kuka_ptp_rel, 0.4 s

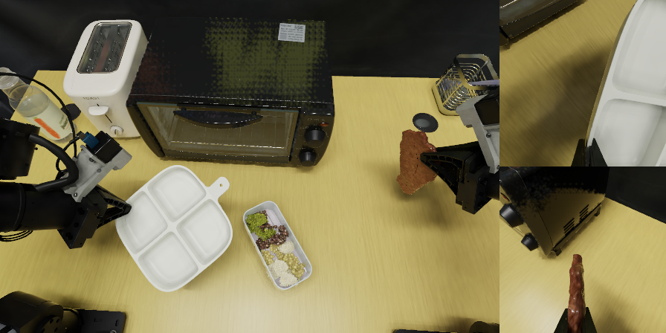R joints -6 54 38 -27 -35 -27, 278 -263 176, 65 51 -56, 61 -79 -2, 10. L joints -13 52 42 -55 22 18, 186 225 135, 30 -45 -84, -61 -77 20, 5. Camera 53 -1 555, 46 5 -89, 5 -100 -3

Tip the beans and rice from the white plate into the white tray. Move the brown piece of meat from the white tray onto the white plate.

R: GRIP(0.0)
L: PTP_REL {A1 7.42, A2 8.05, A3 -3.36, A4 -0.35, A5 -1.36, A6 -1.38}
L: GRIP(0.0)
